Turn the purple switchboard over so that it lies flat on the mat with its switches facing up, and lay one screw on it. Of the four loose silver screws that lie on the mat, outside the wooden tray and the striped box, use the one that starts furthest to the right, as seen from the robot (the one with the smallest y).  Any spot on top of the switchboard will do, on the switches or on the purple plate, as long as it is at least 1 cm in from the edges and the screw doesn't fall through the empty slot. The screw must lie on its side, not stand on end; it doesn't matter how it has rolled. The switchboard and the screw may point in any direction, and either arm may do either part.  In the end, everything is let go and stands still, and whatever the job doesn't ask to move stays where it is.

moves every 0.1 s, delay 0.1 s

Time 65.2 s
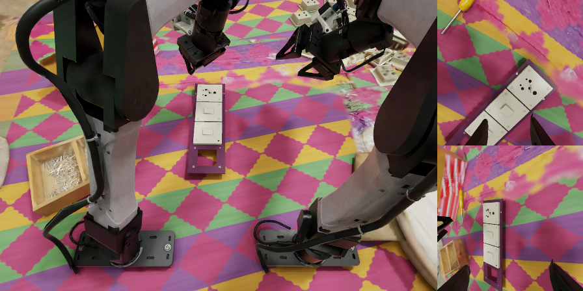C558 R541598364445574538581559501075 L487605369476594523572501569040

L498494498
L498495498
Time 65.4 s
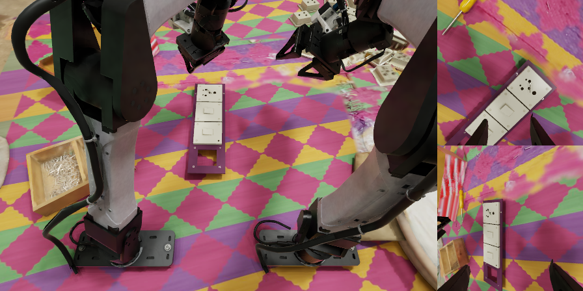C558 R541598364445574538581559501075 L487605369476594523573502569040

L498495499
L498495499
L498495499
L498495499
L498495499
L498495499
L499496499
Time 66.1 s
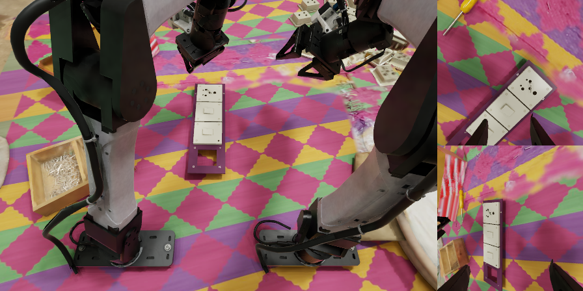C558 R541598364445574538581559501075 L487604369476594524573501569040

L500498499
hold
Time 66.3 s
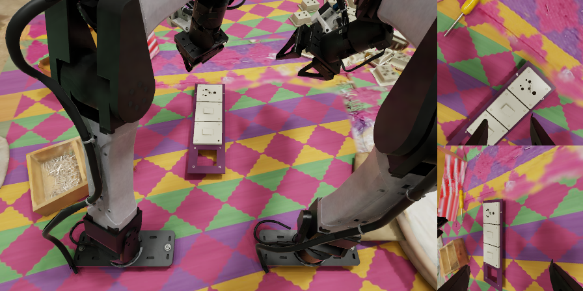C558 R541598364445574538581559501075 L487604369476594524573501569040

hold
hold
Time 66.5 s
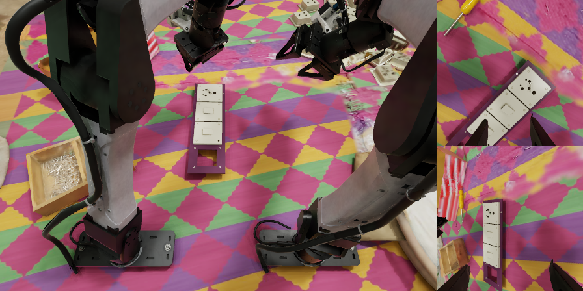C558 R541598364445574538581559501075 L487604369476594524573501569040

done
